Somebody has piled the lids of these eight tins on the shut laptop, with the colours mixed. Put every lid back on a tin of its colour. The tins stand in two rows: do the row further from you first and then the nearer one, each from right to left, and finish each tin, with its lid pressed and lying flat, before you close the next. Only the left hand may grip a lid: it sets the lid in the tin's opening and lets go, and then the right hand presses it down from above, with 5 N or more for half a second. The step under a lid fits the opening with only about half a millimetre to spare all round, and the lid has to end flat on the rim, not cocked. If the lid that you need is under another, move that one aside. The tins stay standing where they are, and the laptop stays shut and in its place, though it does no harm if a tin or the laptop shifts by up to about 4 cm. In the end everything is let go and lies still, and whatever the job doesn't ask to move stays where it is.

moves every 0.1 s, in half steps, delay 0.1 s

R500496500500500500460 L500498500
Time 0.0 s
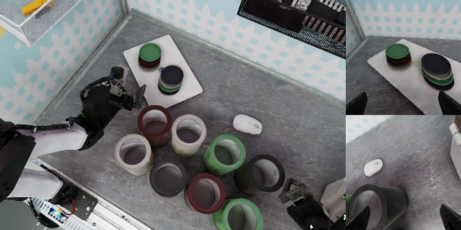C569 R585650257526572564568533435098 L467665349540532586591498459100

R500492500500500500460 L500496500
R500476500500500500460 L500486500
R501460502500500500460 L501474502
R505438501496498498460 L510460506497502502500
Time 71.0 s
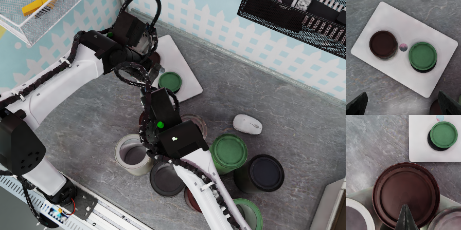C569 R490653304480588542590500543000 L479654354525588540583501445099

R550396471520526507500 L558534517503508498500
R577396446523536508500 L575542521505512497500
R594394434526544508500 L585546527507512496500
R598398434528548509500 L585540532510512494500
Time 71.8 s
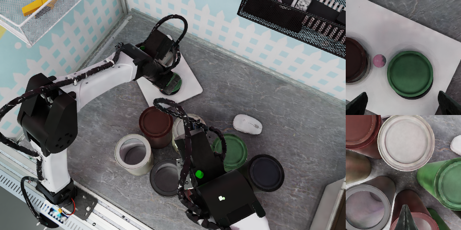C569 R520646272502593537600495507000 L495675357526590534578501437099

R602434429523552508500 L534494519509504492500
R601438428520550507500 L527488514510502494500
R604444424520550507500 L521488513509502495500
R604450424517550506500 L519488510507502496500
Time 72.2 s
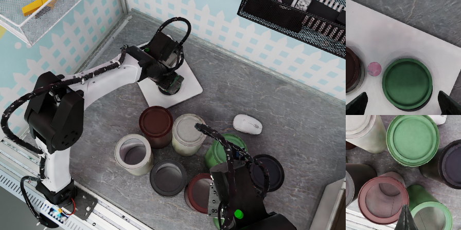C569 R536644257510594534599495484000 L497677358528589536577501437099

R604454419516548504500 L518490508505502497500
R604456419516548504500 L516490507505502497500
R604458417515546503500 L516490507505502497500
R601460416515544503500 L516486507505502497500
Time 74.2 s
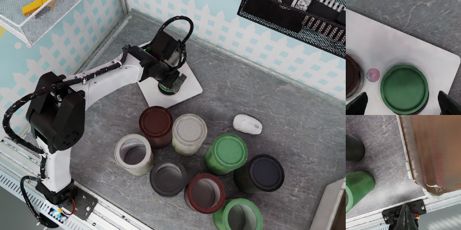C569 R581637213523595521568500427000 L500675359530588538577501436099

R507498508
R504500502
hold
hold
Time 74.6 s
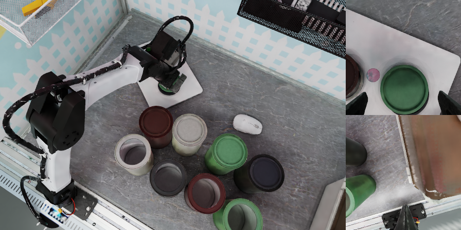C569 R582636214525594523569500427000 L500675359530588538577501436099

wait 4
L502508499
L502514499
L504524500
L504530500
L502534496
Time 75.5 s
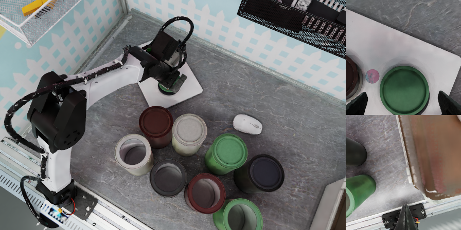C569 R582636214525594523569500427000 L500676360530587538577501436099

L499536494
L497532495
L498528497
L498520497
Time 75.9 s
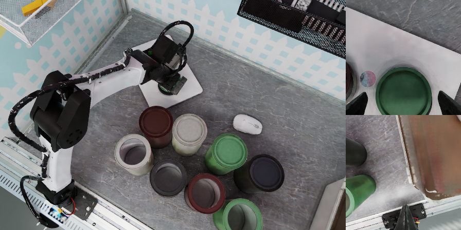C569 R582636214525594523569500427000 L501680360530588538577501436099

L497518495
L497514495
L497514495
L496514493
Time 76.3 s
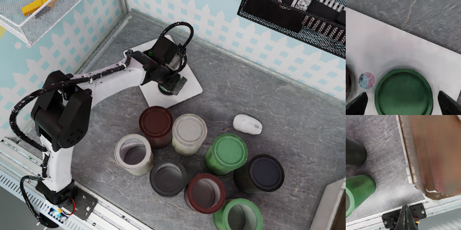C569 R582636214524594522569500427000 L501681360531587538577501436099

L496514493
L496512493
L498506497
hold
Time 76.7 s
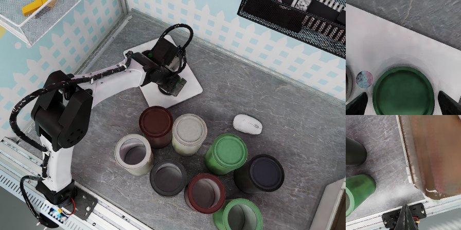C569 R582636214524594522569500427000 L500682359530588537577501436099

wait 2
L499502498500500500495
L499502498500500500495
L500500500500500500494
L501496502500500500494
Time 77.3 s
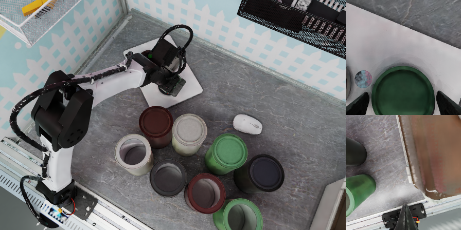C569 R582636214524594522569500427000 L500683359530588537576501436094

L501494502500500500494
L501492502500500500494
L501474502500500500494
L501454502500500500494
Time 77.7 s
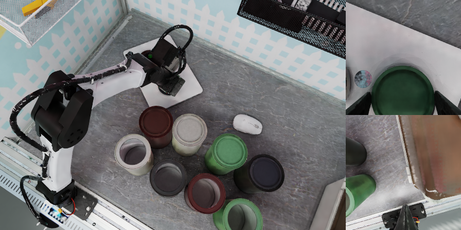C569 R582636214524594522569500427000 L500683359530588537576501436088

L505412493500502500495
L509374483502504499507
L516344456502510499500
L518322432502516499500
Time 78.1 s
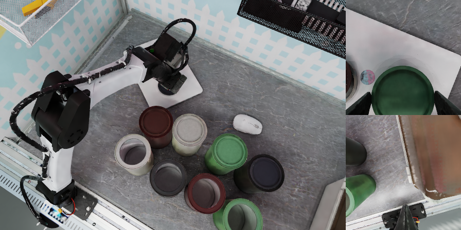C569 R582636214524594522569500427000 L502676358529589535576501435087

L525324403502522499500
L527338383500526500500
L527378359498532504500
L527412348496534505500
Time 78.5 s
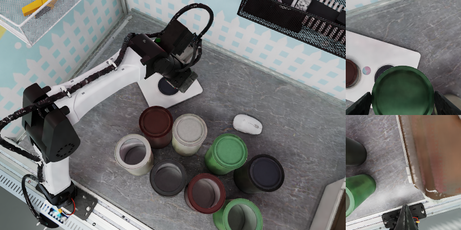C569 R582636214524594522569500427000 L511651343536588532566501425087

L526444342494536506500
L528458345496536505500
L527468348498536504500
L528474350499536503500
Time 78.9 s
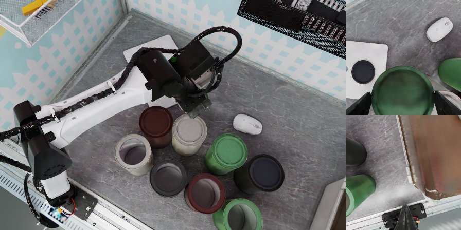C569 R582636214524594522569500427000 L519647318538590522549501413087

L531474350499536503500
L531472355501534502500
L532470356500534500500
L534468363502532499500
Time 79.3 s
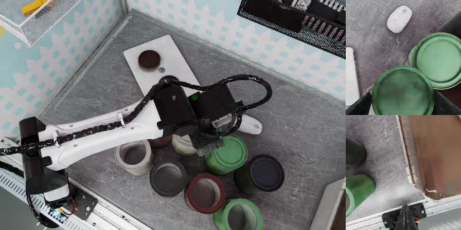C569 R582636214524594522569500427000 L526648295539591513530501405087

L537466365502530499500
L543472367500530500500
L544486368500530504500
L540498370500530507500
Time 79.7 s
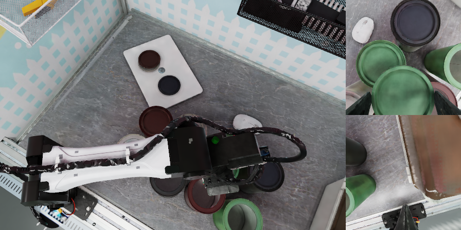C569 R582636214524594522569500427000 L535644270543590505509501400087

L533498381501528509500
L528494389501526506500
L519494417501520506500
L509498439501514506500
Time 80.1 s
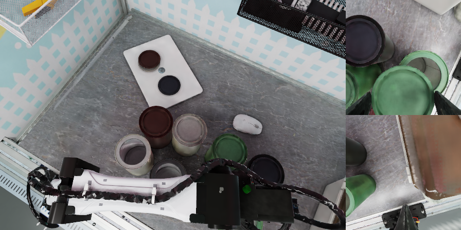C569 R582636214524594522569500427000 L544645246541591496490500400087

L498506469501508506500
L492512486501504506500
L491512501
L491516505
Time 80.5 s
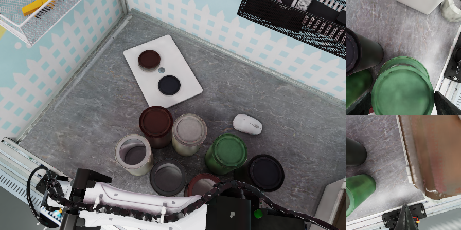C569 R582636214524594522569500427000 L545646241539592495486500401087

L494514506
L499504505
L501490506500500493500
L501482506500500493500
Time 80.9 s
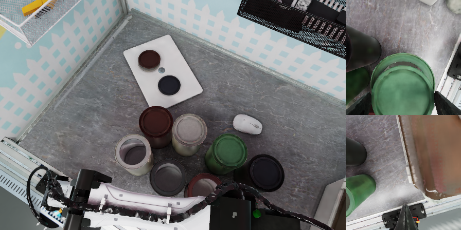C569 R582636214524594522569500427000 L544651241536593495486500401087

L499476505500500493500
L501466506499500491500
L500466507500500493500
L497466506500500493500
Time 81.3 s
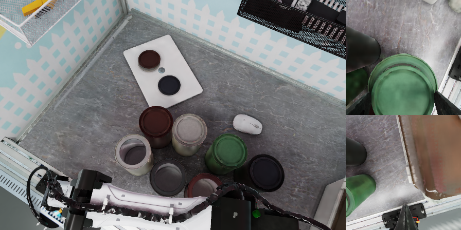C569 R582636214524594522569500427000 L544653241536593495486500401087

L498468504500500493500
L498468504500500493500
L498474504
L499484503
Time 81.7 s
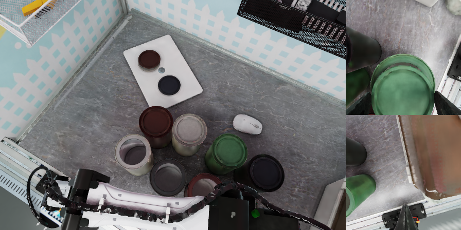C569 R582636214524594522569500427000 L544650241538593495486501401087

L499496503
L501504502
L501506502
L501506502
L501506502
L501504502
L500504500
L500506500
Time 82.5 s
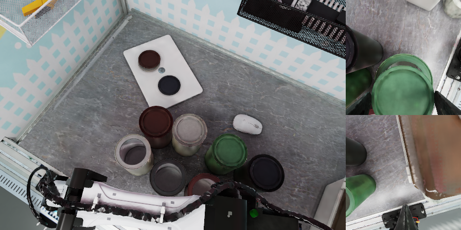C569 R582636214524594522569500427000 L544648241539592495486501401087

L500508500
L500508500
L500510500
L502512499
L508520498
L512528497
L514534496
L514540496
L511544496
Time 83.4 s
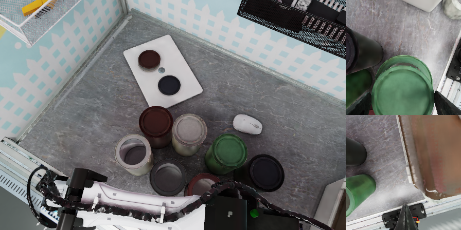C569 R582636214524594522569500427000 L544648241540591495486501401087

L510550497
L508544498
L508536498
L510528497
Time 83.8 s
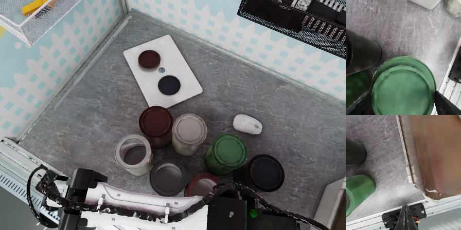C569 R582636214524594522569500427000 L545652241539592495486501401087

L510524497
L510522497
L510524497
L510524497
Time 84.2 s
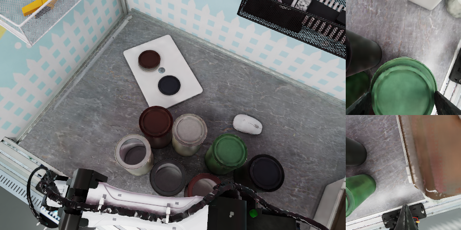C569 R582636214524594522569500427000 L545652241540592495486501401087

L511524496
L510522497
L510518497
L510516497
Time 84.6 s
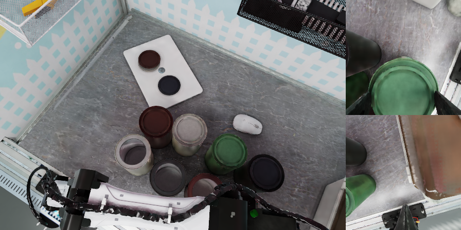C569 R582636214524594522569500427000 L545653241539592495486501401087

L510516497
L510514497
L505510497
L501508497498500501514
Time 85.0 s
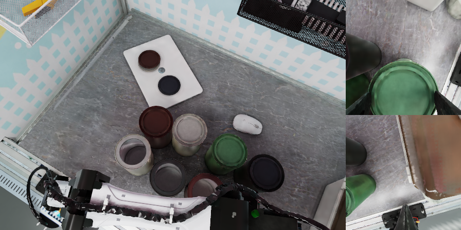C569 R582636214524594522569500427000 L547654241540591495486501401087

L499506498500500500512
L496504498500500500508
L496502498
L493492500
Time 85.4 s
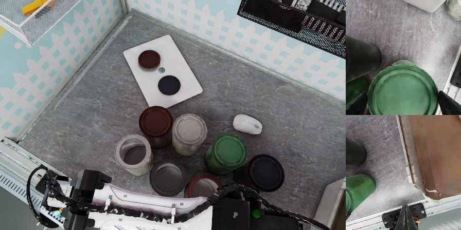C569 R582636214524594522569500427000 L548654241541591495486501401099

L490482499
L487464501
L484448500
R497500502 L478446510499498503500
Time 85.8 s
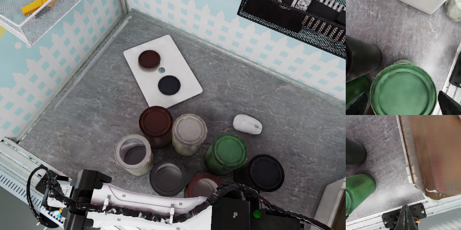C569 R582636214524594522569500427000 L548651241542591495486501401099

R495500503500498500500 L468456521500496504500
R482502513498488501500 L454480548501488509500
R469506522498480501500 L445490573500482507500
R449510536497466502500 L431484605499474503500
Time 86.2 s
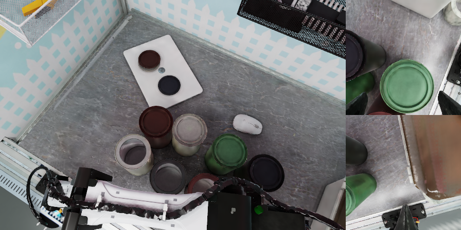C569 R580636215523594523571500430000 L546647244540591496488501401099

R437514543495460503500 L430462623499468494500
R430516550493456504500 L435446635500464484500
R426518552493454504500 L438446637501464481500
R427520554492454502500 L437458636502464483500
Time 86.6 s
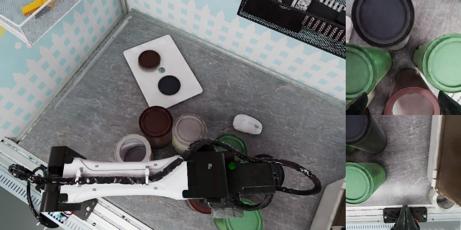C569 R567638224514595527589500455000 L533648268537593504508501400099

R429518557494454501500 L436468634501464486500
R431518561496454500500 L435472632502466487500
R432516562497454499500 L434474630503466489500
R437510559499458498500 L434472630503468489500
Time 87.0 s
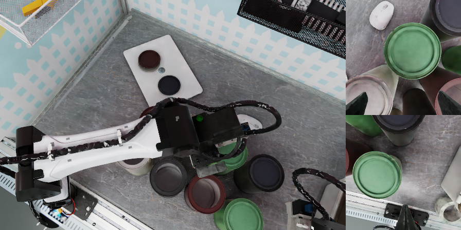C569 R556642232505597523598500479000 L524647289538592512527501404099

R443504554502460499500 L432472627503470489500
R457498546504468500500 L432472627503470489500
R467492540506474499500 L431474625503470489500
R478488529507484500500 L432474622503472489500
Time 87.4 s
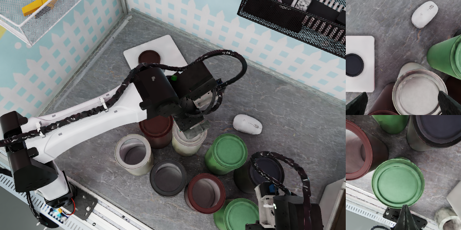C569 R548645238501598520600499498000 L514647313535591522548502412099

R484488521507488500500 L434474621503472489500
R490488515507494500500 L439480623504472491500
R491490512505494501500 L446486626504472491500
R492490509505496501500 L450516626503474494500
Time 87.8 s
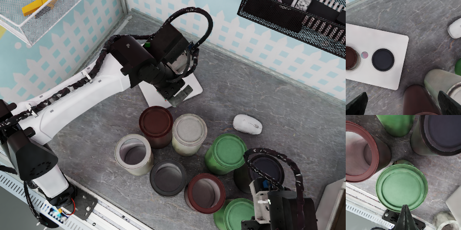C569 R547645240500598521600499503000 L501645336532590530564503424099

R492490509505496501500 L448538625501474495500
R492490509 L450558621501474495500
R494492506 L456564620502474492500
R498496504 L461568620506476490500
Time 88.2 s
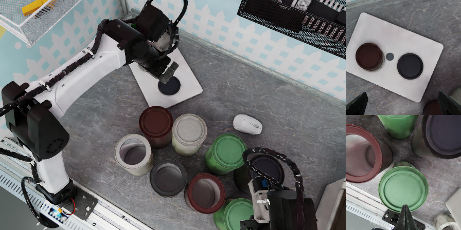C569 R546644241500597523600499504000 L490654357525590535577503436099

L462568622508474491500
L467564614508476491500
L471558609510476490500
L482540584510482490500
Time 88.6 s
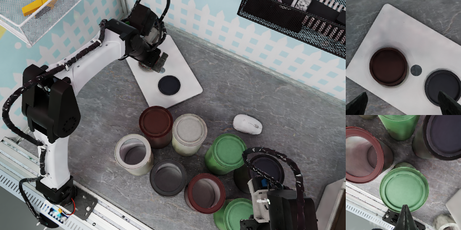C569 R546643241499597523600500505000 L482669375520590538585502448099

L489524564508486491500
L500504539509492492500
L507494524508496493500
L508490514506498494500
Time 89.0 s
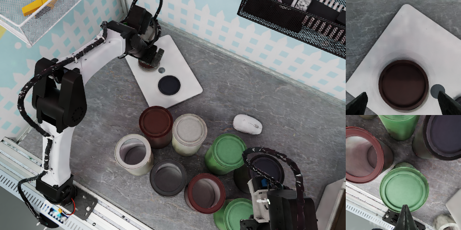C569 R546643241499597523600500505000 L479677384520589541589502454099

L505492509504498495500
L504494507
L503494505
L502494503
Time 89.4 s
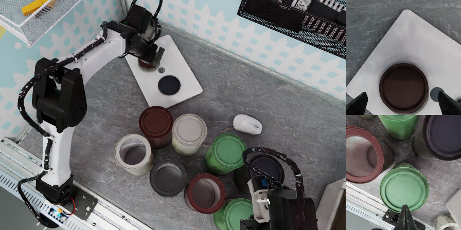C569 R546643241499597523600500505000 L479676385520588542589502454099

L504494502
L501496502
hold
hold
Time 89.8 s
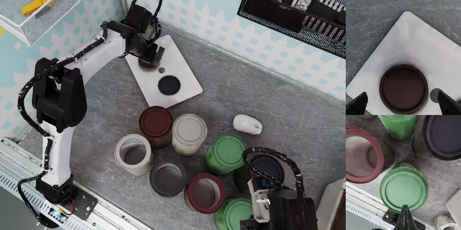C569 R546643241499597523600500505000 L479676385521588543589501455099

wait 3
R499512498 L499498498
R497522499 L501500497
R499538498499498498500 L503502498
R497554495 L503504498
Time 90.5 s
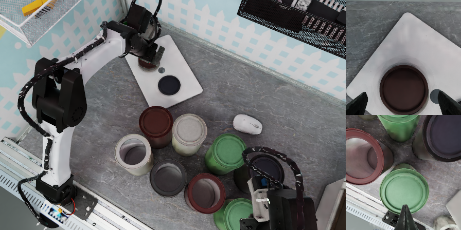C569 R546644242499597524600500505000 L479676385521588543589501455099

R497552495 L505510497
R498546497 L505516497
R500534496501500497500 L505524497
R499530491497500499500 L504528495
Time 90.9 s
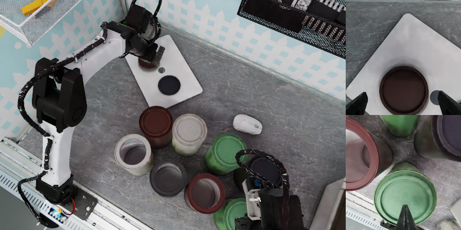C569 R545652241499598521600500505000 L480676385521587544589501455099

R501530478490500499500 L505530497
R502536467483500498500 L505534497
R504540456476500498500 L505532497
R503546445470500496500 L504532495
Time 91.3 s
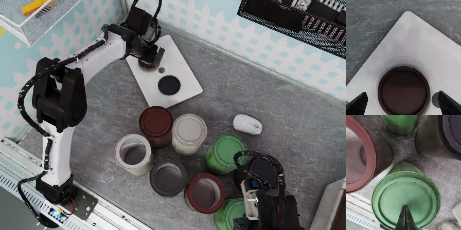C569 R545654241499598521600500505000 L480678386521587544589501455099

R503546445470500496500 L504532495
R504544447470500496500 L504528495
R503544450472500495500 L504524495
R503544450473500497500 L503524494
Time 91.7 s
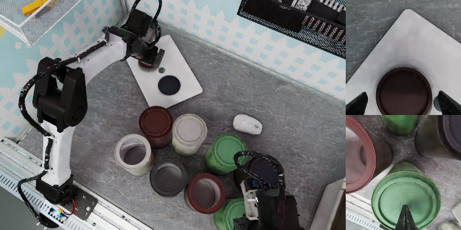C569 R545654241499598521600500505000 L480680386521587545589501455099

R503544450471500498500 L503522494
R503544450471500498500 L503522494
R503534461480500498500 L503520494
R502524476487500498500 L503520494
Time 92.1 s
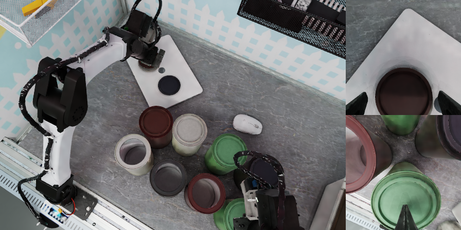C569 R545654241499598521600500505000 L480681386521587545589501455099

R501516486495500499500 L503514494
R501506495499500498500 L502506496
R501508495
R500508493
